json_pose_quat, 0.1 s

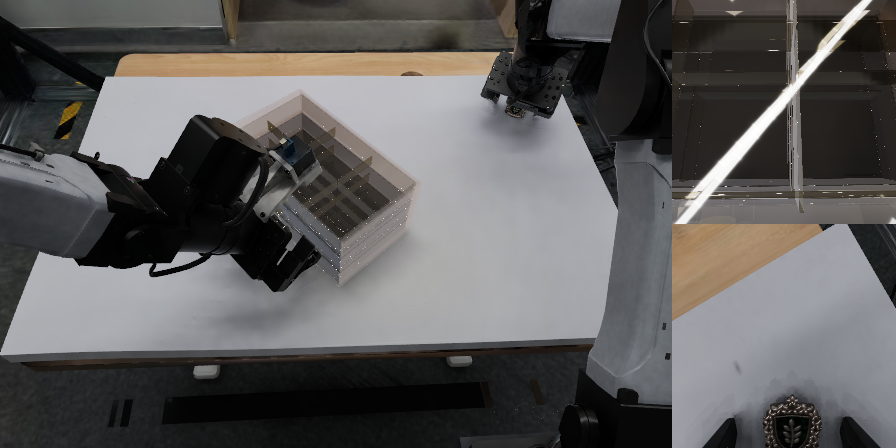R 546 -407 15, 39 -25 -89, -52 -85 1, 65. L 285 -30 40, 42 -52 -75, -78 -63 0, 95. Camera -51 -58 534, 57 -5 -82, -6 -100 3
{"right": {"position": [0.546, -0.407, 0.015], "rotation": [0.069, 0.936, -0.261, 0.225], "gripper": 0.065}, "left": {"position": [0.285, -0.030, 0.040], "rotation": [0.153, 0.844, -0.402, 0.320], "gripper": 0.095}}

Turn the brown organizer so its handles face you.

{"right": {"position": [0.543, -0.407, 0.012], "rotation": [0.070, 0.937, -0.262, 0.218]}, "left": {"position": [0.301, -0.073, 0.061], "rotation": [0.130, 0.867, -0.304, 0.373]}}
